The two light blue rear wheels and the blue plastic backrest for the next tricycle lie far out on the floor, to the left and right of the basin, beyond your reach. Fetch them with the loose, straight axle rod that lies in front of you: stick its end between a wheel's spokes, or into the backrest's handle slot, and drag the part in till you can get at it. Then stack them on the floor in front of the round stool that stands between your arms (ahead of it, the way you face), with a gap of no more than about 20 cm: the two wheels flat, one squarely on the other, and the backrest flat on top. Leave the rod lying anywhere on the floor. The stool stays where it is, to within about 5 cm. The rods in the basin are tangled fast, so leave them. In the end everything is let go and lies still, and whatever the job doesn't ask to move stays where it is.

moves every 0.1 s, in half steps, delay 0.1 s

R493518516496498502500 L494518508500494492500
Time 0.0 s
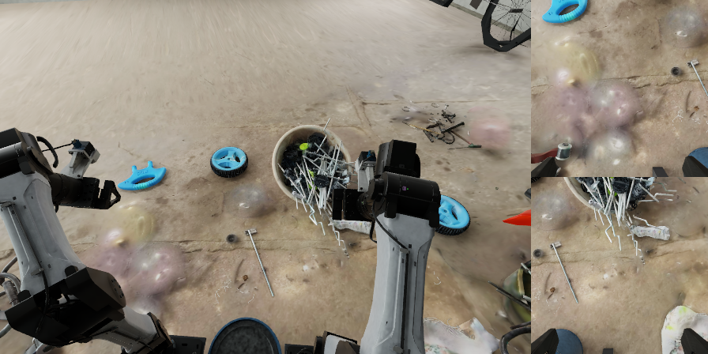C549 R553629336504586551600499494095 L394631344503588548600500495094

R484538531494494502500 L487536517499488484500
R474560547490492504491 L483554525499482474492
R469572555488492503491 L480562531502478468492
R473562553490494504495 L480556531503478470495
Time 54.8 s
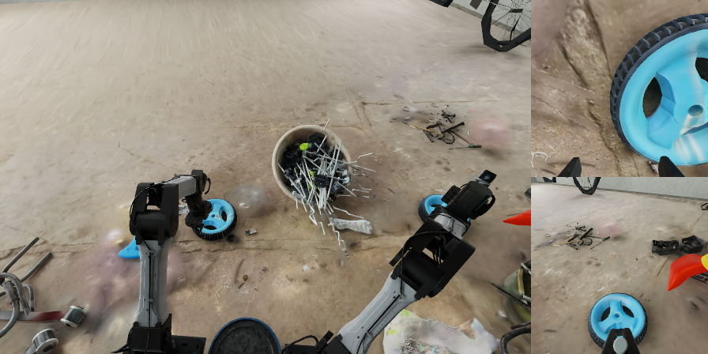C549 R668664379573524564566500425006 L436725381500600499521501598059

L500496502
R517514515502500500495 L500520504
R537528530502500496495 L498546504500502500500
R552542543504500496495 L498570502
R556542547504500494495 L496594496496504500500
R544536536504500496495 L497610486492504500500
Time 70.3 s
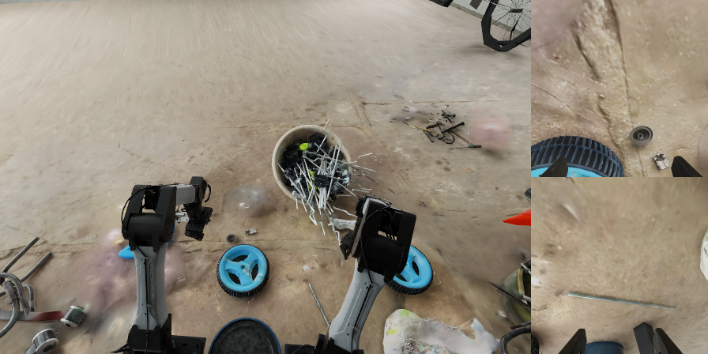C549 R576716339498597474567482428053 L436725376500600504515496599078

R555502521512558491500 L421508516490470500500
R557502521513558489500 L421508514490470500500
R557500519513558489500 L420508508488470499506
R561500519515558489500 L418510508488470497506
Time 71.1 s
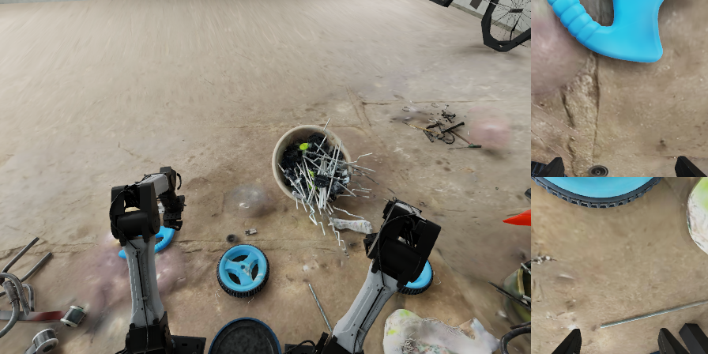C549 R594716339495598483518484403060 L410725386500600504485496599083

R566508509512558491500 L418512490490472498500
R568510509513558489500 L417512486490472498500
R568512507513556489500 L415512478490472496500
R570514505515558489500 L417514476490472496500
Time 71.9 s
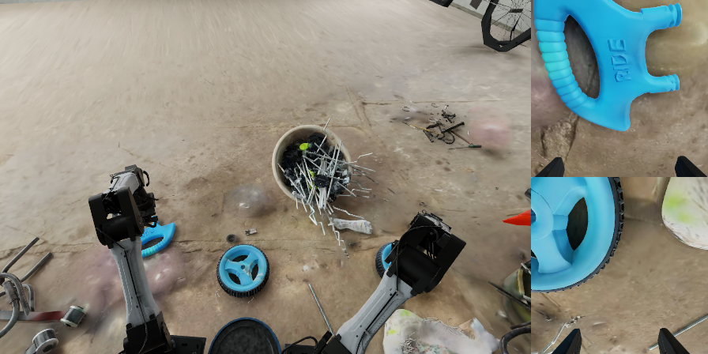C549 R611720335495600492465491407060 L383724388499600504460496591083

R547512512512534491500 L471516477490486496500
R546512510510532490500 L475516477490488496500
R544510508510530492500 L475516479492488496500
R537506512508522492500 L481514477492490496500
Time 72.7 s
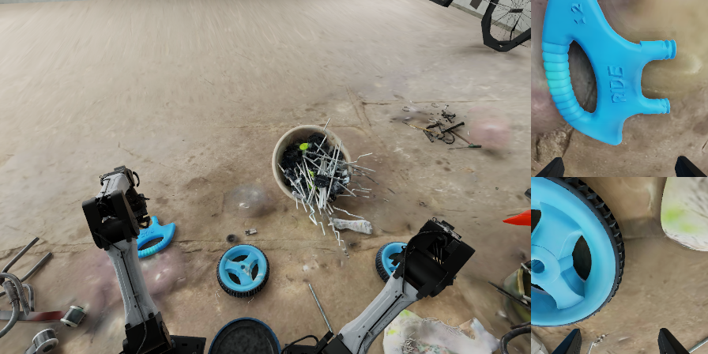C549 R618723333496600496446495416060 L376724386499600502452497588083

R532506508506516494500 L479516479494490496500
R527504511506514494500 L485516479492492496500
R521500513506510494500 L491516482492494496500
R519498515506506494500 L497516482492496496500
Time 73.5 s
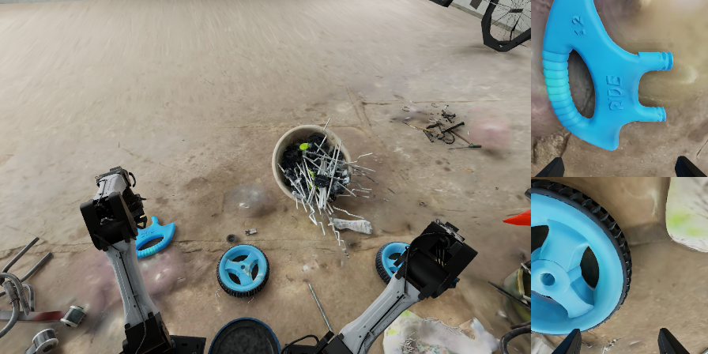C549 R622724334498600499440498420060 L373725386499600502450498586083

R504500502 L501514486494496498500
L500510490
L502504494
R496502498
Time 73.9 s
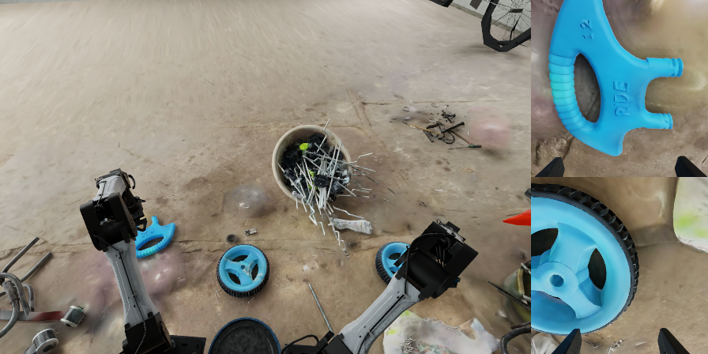C549 R623724335500600500439500421060 L373726384501600499448501585083

R496502498
R496502496
R496502496
R496500498
L498496502
L498496504
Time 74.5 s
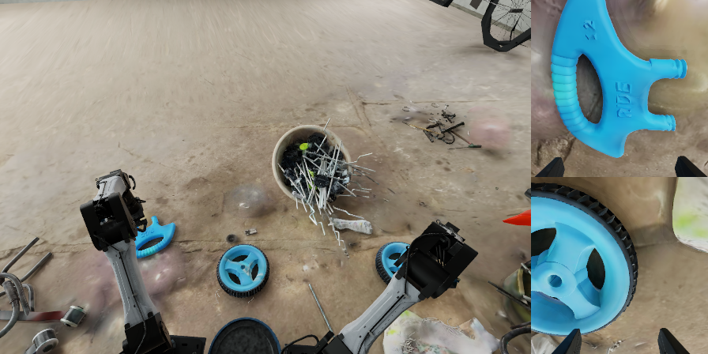C549 R623724335499600500439500421060 L373727383501600499448501585084

L498496504
L498496504
R498524496 L498522506
R496548492 L496548506
R496568492 L494578508
R500578494 L494600508500502500500
R504564498 L494588506
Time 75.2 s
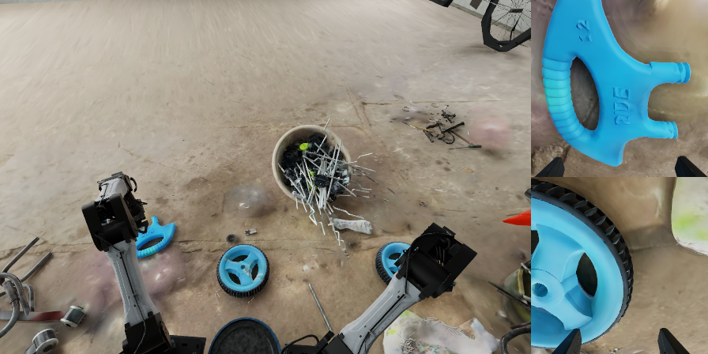C549 R621731333498600499439498421060 L373733383501600498448502585084

R508556502 L491574512
R510554504 L487558519508502502500
R510562504 L485552521510502504500
R504570502 L489556515508502502500
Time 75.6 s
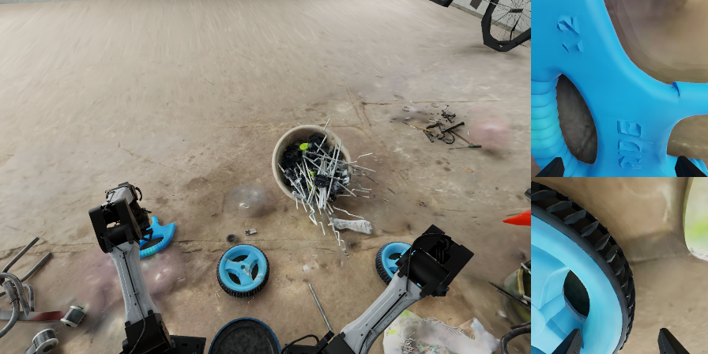C549 R621740333499600500439499421060 L373745383502600497448504585084

R504562500 L493548512506502502500
R506550502 L495542512
R508530504 L493532514506504502500
R510516506 L493528516506504502500
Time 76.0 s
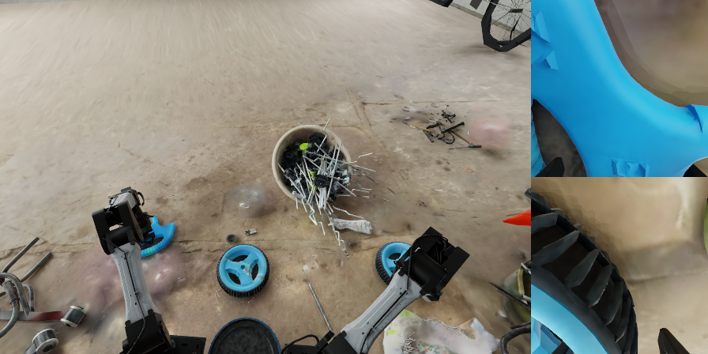C549 R621749332498600499439498421060 L373752383501600497448503585084

R508508504 L493520514
R506506504 L496516510
R506506502500500500460 L498510508504502500460
R504506502500500500460 L498508508504502500460
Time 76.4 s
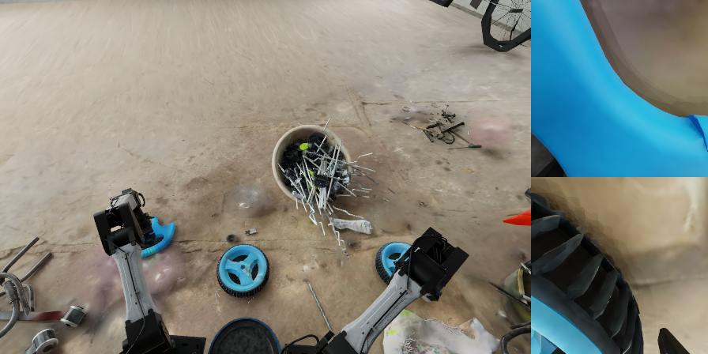C549 R621749333499600501439500421041 L372754384501600499448502585066

R502506500498498500460 L498508506502502500460
R502506500498500500460 L500508504502502500460
R502504500498500500460 L500508504502502500460
R500476498 L500494504
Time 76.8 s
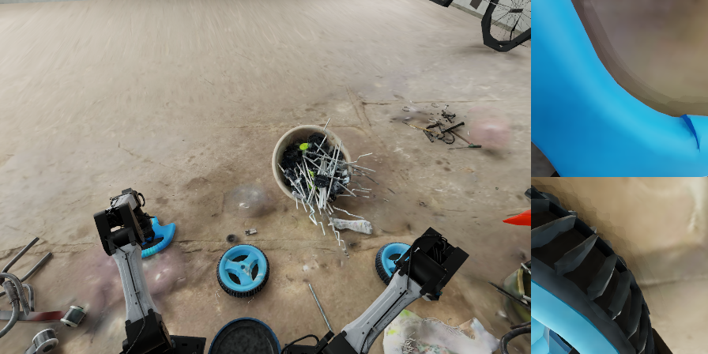C549 R622749333499600500439500421042 L372754384501600499448502585066

R498446496 L500480504
R490418492 L500472504
R485390487 L500464504
R485368487 L500456504
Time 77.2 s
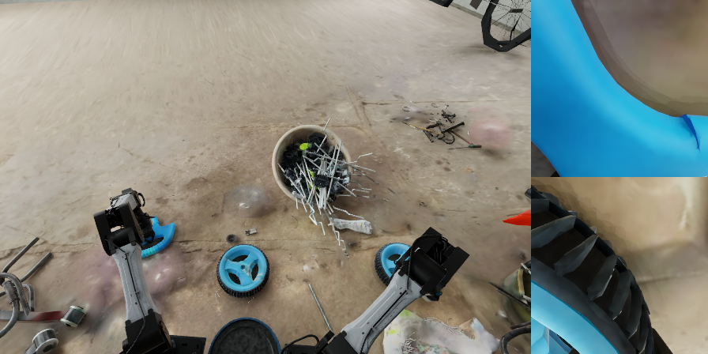C549 R619748331496600498439496421042 L372754384501600499448502585066

R504380502506498492490 L500454504
R493388514509494488490 L506442504
R471400513506490490490 L510428502502504500490
R449400510504486492490 L514416503
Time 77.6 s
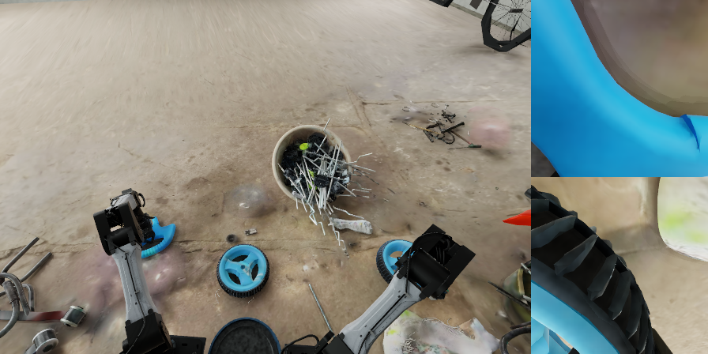C549 R616735329496600498439495421042 L373754382501600497448503585066

R463414516506488492490 L509418512506504502490
R459422528508484490490 L511414517508504502490
R450434532508480490490 L513416517506506502490
R430438531508476490490 L519416511506506502490
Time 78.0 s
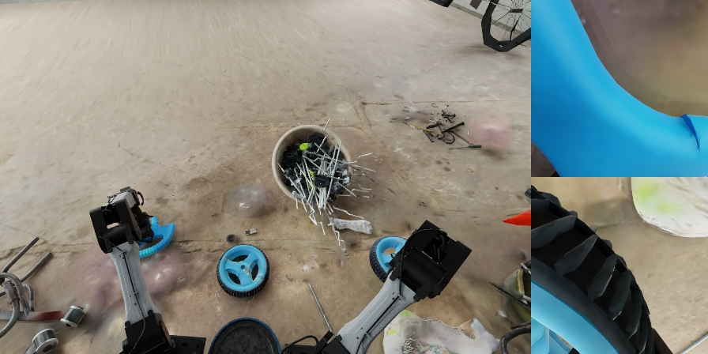C549 R608728329495600496444494418042 L373749381501600497449503586066

R448442534510480490490 L517424513506506502490
R450442532513480489490 L525424511506506502490
R450444530513480489490 L529426513506508502490
R433444525513476489490 L536424510506508502490
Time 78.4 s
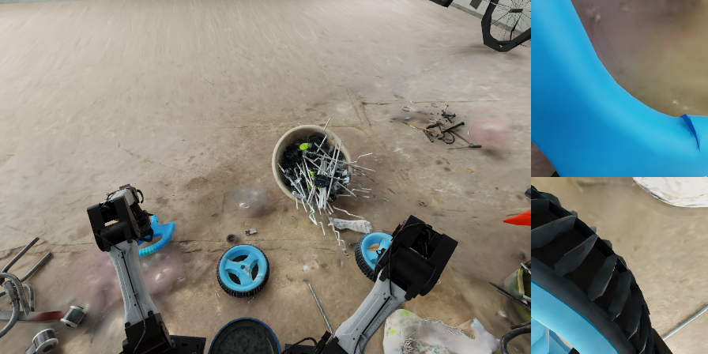C549 R596724330494600495453492412042 L376744380502600496450504587066

R447450529513478489490 L529430513508508502490
R449454528513478489490 L527428515508508502490
R447456523514478491490 L527428513508508502490
R431456519512474491490 L534426510508508502490
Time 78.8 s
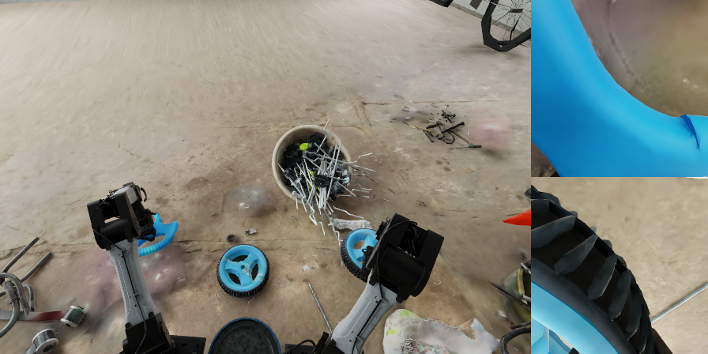C549 R584722331495600494463493407042 L380741379502600496453504588066

R445458521512478491490 L530432509508508502490
R445462523514476491490 L531430514508508502490
R441468517514476493490 L531430514510508502490
R425468510514470493490 L536428508508508502490
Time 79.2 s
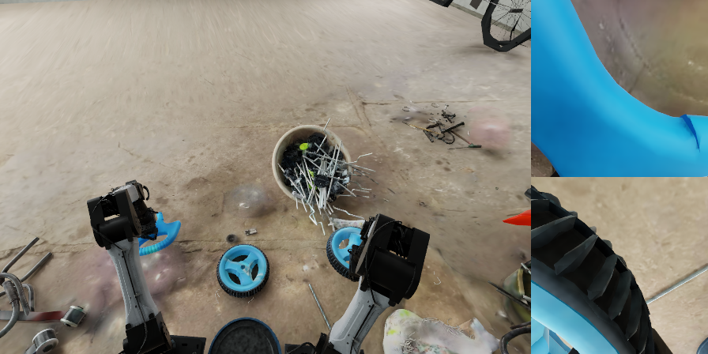C549 R573720331496600494475493403042 L384737378502600496455504589066

R441470515514476493490 L530434507508508502490
R443470517516474493490 L531432512508508502490
R441472519516472495490 L534432508508508502490
R427474514516468495490 L540430502506508502490
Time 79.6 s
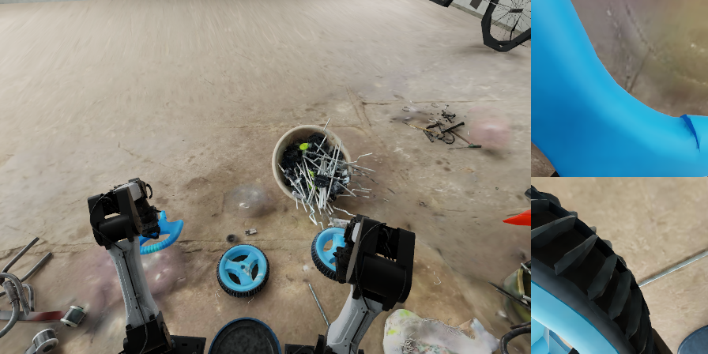C549 R562719329497600493489493401042 L388733377501600496458504591066

R417474514514464497490 L544424502508510502490
R417476516516464497490 L544422502508510502490
R429476517516468497490 L540426502508508502490
R427478518516466499490 L540428500506508502490
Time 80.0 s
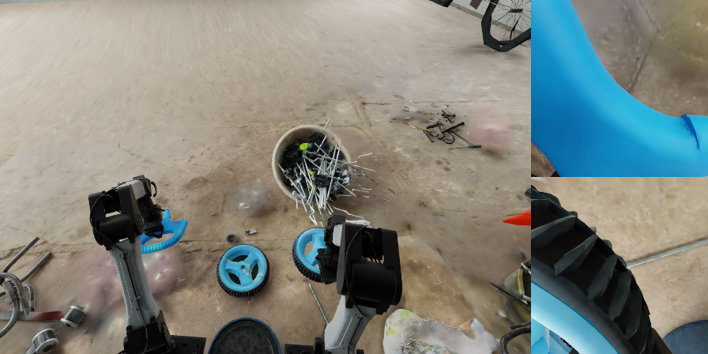C549 R546718328499600493511493401042 L394726376501600497462503593066

R423478520516466499490 L542428496506508500490
R429478523516468499490 L540432494504508500490
R425480522514468501490 L536436492504506500490
R423480524514468501490 L534440494504506500490
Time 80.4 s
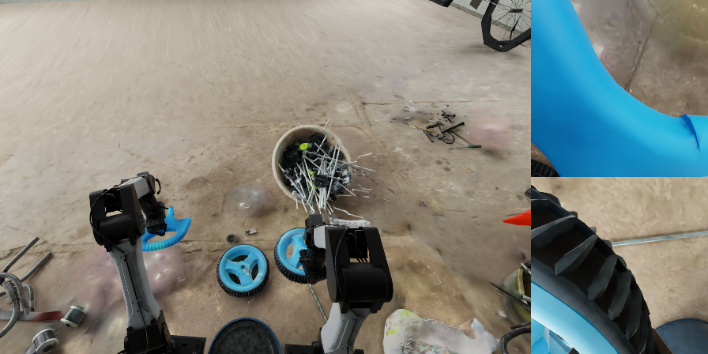C549 R536718328500600493527493404042 L398722376500600498465502594066

R427480524514470501490 L530446491
R420484530514470503490 L530448491
R418488532514470503490 L530446491502504500490
R416494530512470503490 L528446491
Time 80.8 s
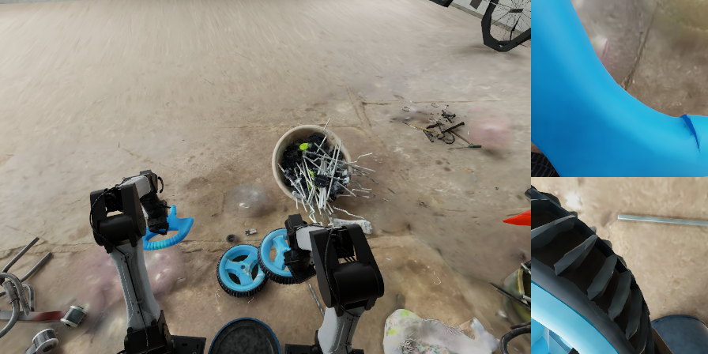C549 R524718328501600494544495411042 L401719375500600498468502595066

R413500526512470503490 L524450493
R411502526512470505490 L518456493
R407504527512470505490 L514460493
R429498527512480505490 L512462495
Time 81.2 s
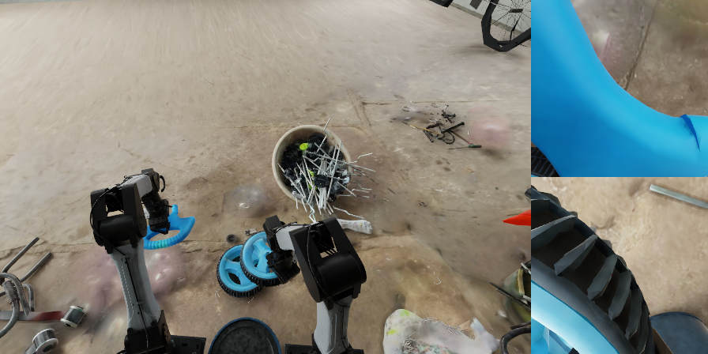C549 R512721329502600494560494420042 L402718375500600498469502595066

R429502525512480507490 L512462495
R427508520512480507490 L512466499
R419512518512476507490 L508478498
R433504519512482507490 L504494498
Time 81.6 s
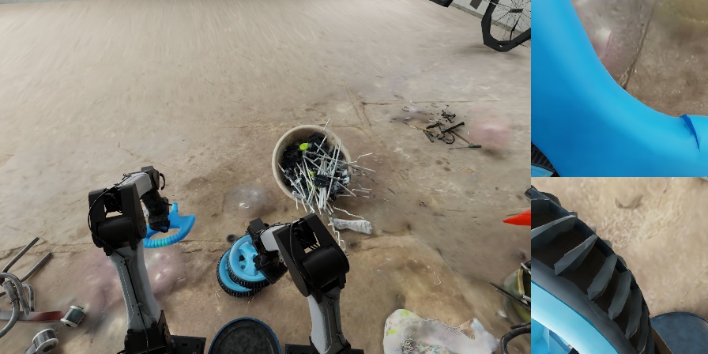C549 R502724329503600494569494428042 L404713374500600500469500595066

R451508522512490507490 L500504496
R465514524512494507490 L500506498
R469520523512496507490 L500504500
R471512519512496507490 L500504500
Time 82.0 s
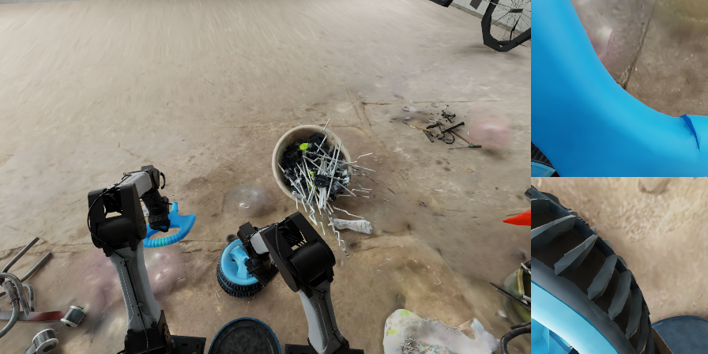C549 R497729329503600494573494432042 L404712374500600499469501595066

R473506521512496509490 L500504500
R477502523512498509490 L500504500
R479504519512498507490
R481506517510498506490
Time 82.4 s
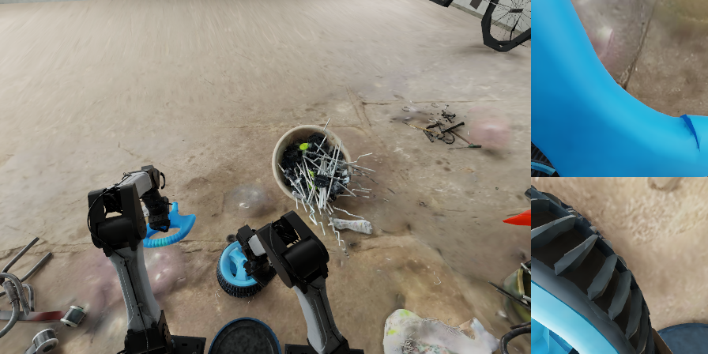C549 R496733329503600495574495433042 L404712374500600499469501595066

R481506517510498506490
R483508513508498506490
R485508511508498504490
R486504509506498504490
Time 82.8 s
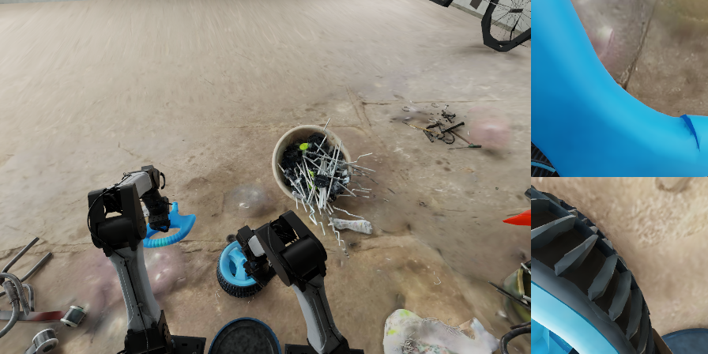C549 R495734330502600496574496433042 L404712374500600499469501595066

R488502507506498504490
R488502507506498504490
R488502507506498504490
R488502507506498504490
R490500506506498504490
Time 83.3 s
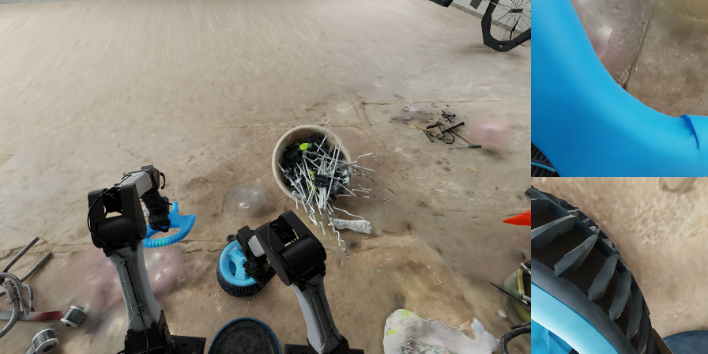C549 R495735331501600497574497433042 L404712374500600499469501595066

R492498504
R494496500
R496496498
R496496498
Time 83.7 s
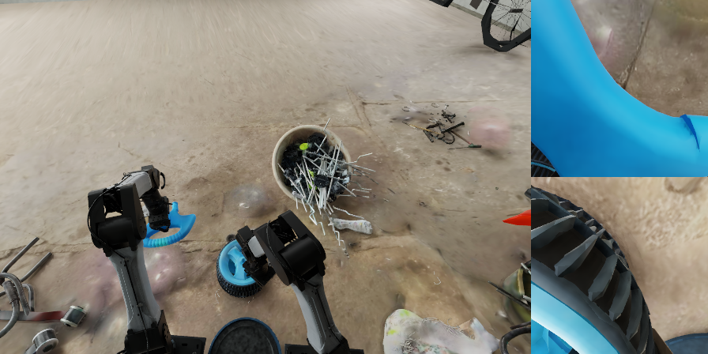C549 R494735331501600498574498433042 L404712374500600500469500595066

R496496498
R496496498
R496496498
R496496498
R496496498
R496496498
R496496498
R496496498500498500518
R496496498500498500518
R496496498500498500516
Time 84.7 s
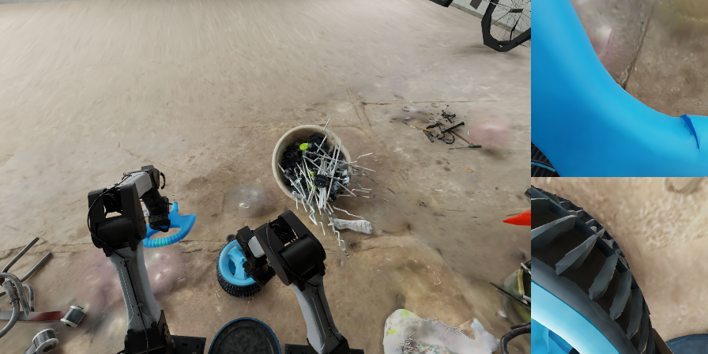C549 R494735332500600499575500433050 L404712374500600500469500595066

R504496496
R508496496
R508496496
R508468496
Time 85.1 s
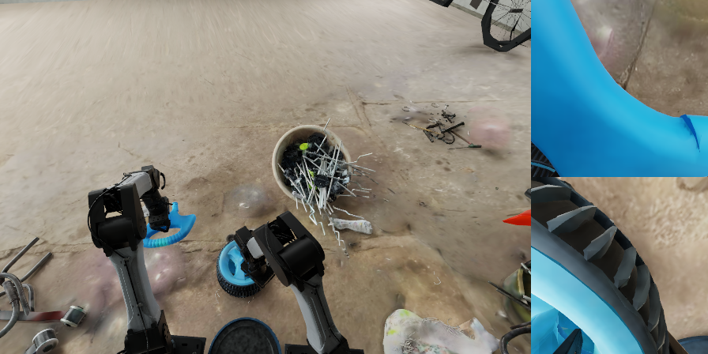C549 R493735332499600500575501434058 L404713374500600499469501595066

R506440496
R508412502500504500500 L518500495500508500490
R512396509502506502500 L537502488500514500490
R516396509502508500500 L553500485500518500490
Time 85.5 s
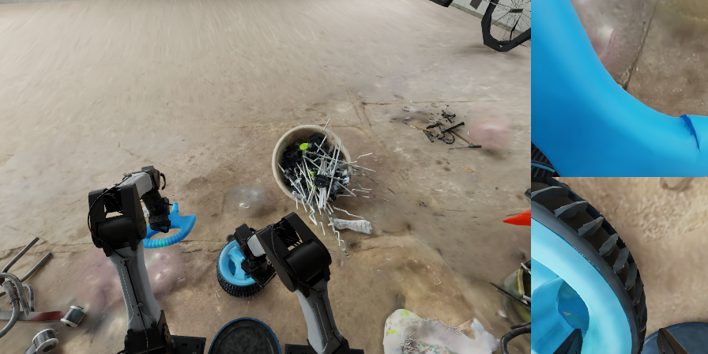C549 R494728331500600499575499434058 L405714373500600498469502595066

R542418506498516500500 L569488487504522500490
R562436503496524498500 L574474494510526500490
R578448504496530498500 L578464496514528501490
R558462499496522498500 L556462505516520503490
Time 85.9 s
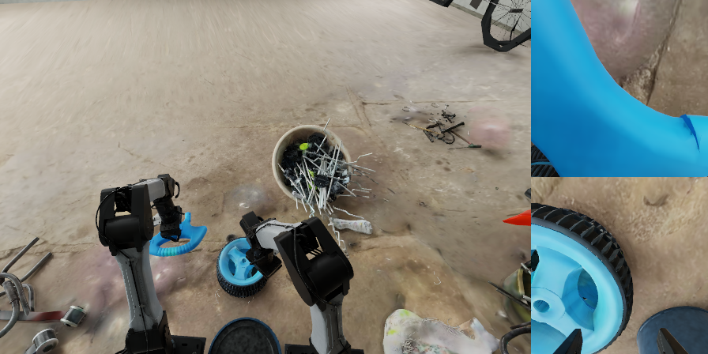C549 R499715333499600501570501428058 L417718367501600493481508598066

R558468497496522498500 L556466505516520501490
R564470497498526498500 L562472501514522501490
R576468500498530500500 L574474492512526501490
R560472501500526500500 L558472499512522501490
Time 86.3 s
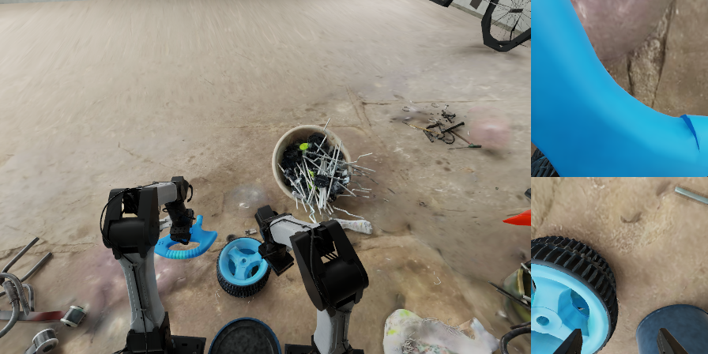C549 R509711334500600499560500420058 L427718364501600494492506600066

R556472503500524500500 L560472501512522501490
R560472501498524500500 L564472499512522501490
R572466502498530500500 L574474492510524500490
R558470503500524500500 L560474497510520500490
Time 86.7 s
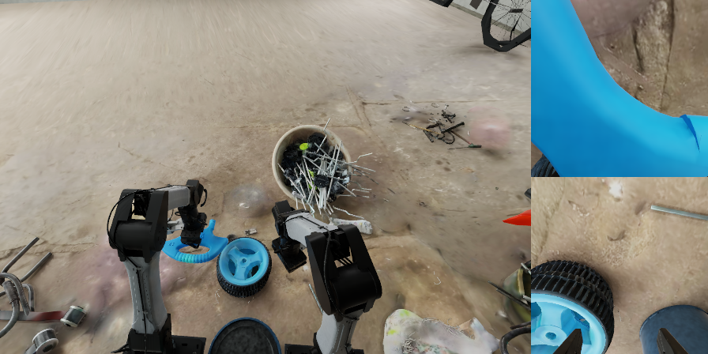C549 R521707336499600499547499412058 L440718360500600494506506600066

R554468505500522500500 L560474497512520499490
R558466507502524500500 L562476495512520499490
R572460512502530500500 L575476490510524498490
R557464513504524500500 L562474497510520498490
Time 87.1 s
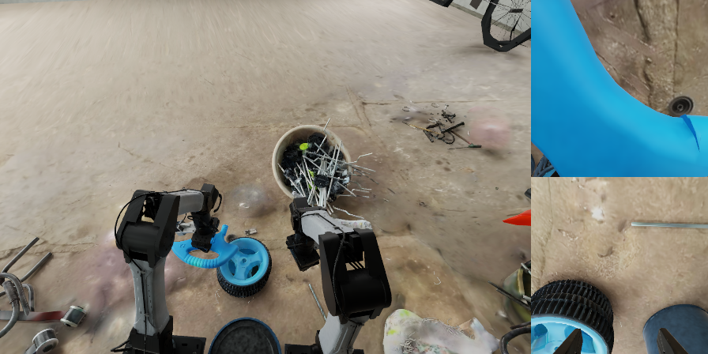C549 R529705335499600497536498407058 L449718357500600495517505598066

R553462515504520500500 L566474497510520498490
R557464513502522500500 L566476493510518498490
R569458513504526498500 L577476488510522498490
R556466511504520498500 L560476493508516498490
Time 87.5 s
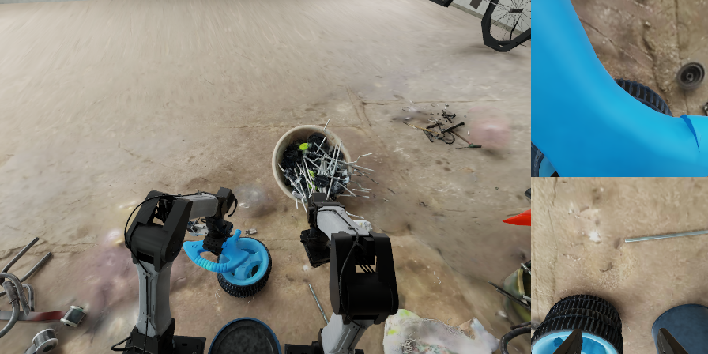C549 R539701337499600498523498403058 L460719354499600495530505595066

R542470506502514498500 L562476493508516496490
R536472508502512498500 L566478493508516496490
R542470510502514498500 L579480490508520496490
R534476510502512498500 L564480495508516496490
